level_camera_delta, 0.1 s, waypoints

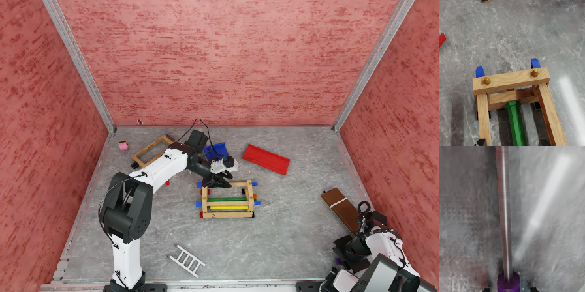R 426 870 206, -5 100 -2, 35 0 -94, 26. L 42 731 437, 81 57 -13, -15 0 -99, 35. Camera 885, 1 77 64, 100 -1 0

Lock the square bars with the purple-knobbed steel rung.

R500500500500500500474 L500500500500500500501
